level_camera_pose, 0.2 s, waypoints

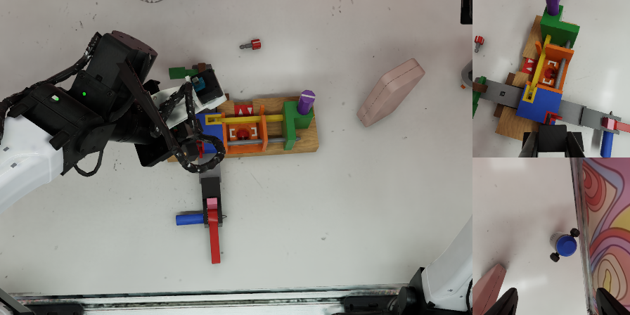R 400 624 424, 28 93 24, 96 -27 -10, 72. L -41 703 269, 58 78 21, 35 -1 -94, 22. Camera 854, 4 95 31, 100 -4 0
R600656356528593524596473490072 L490676317558578521535499406022

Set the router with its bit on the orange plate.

R608665359514597518587496452072 L505673322577562516521500402000
